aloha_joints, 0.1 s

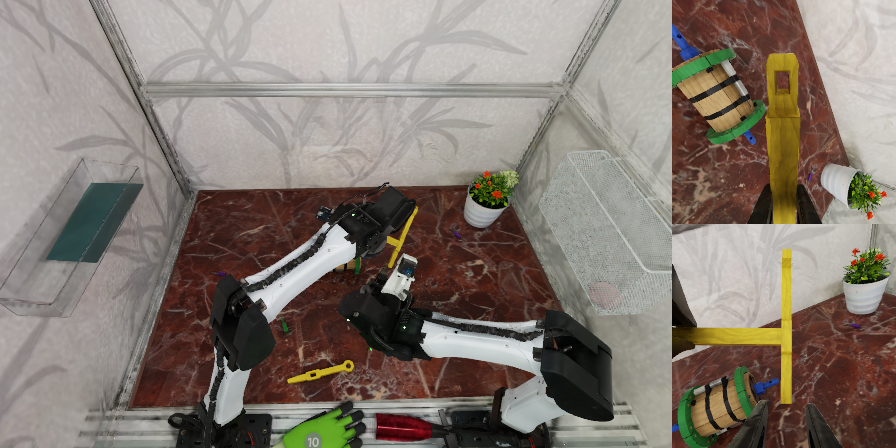R joints 63 90 54 -12 73 61, 293 -75 193, 94 -25 -21, -30 -92 -24, 27. L joints -49 115 115 -58 -31 -106, 386 -9 237, 69 -1 -73, 67 -39 63, 16. Camera -124 66 885, 63 -1 -78, -1 -100 1
[-0.855, 1.999, 2.003, -1.021, -0.541, -1.855, 0.17, 1.098, 1.571, 0.941, -0.204, 1.272, 1.068, 0.29]

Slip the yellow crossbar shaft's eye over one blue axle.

[-0.855, 1.999, 2.003, -1.021, -0.541, -1.855, 0.00, 1.098, 1.563, 0.945, -0.207, 1.270, 1.079, 0.28]
